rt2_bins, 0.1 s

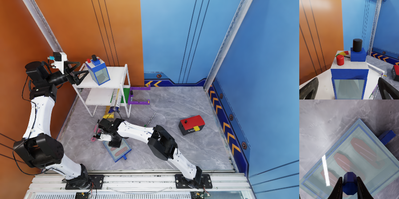R 204 156 58, 1 24 -97, 100 -9 -1, 22. L 446 288 462, 68 -73 -1, -73 -68 0, 97. Camera -125 -63 879, 64 0 -76, -1 -100 -1

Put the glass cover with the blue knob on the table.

0 128 128 128 128 128 128 255 128 128 128 128 128 128 0
